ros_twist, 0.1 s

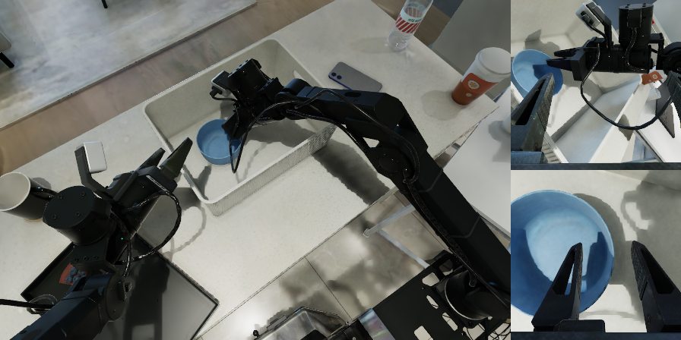R 578 -133 78, 55 24 -80, 35 -94 -4, 39. L 473 28 260, 56 -81 -16, -51 -49 71, 90. Camera 193 34 724, 34 -21 -92, -52 -85 0

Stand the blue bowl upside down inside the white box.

right_twist: {linear: {x: 0.001, y: 0.006, z: -0.035}, angular: {x: -0.03, y: 0.04, z: 0.00}}
right_gripper: {position: 0.040}
left_twist: {linear: {x: 0.000, y: 0.000, z: 0.000}, angular: {x: 0.00, y: 0.00, z: 0.00}}
left_gripper: {position: 0.090}
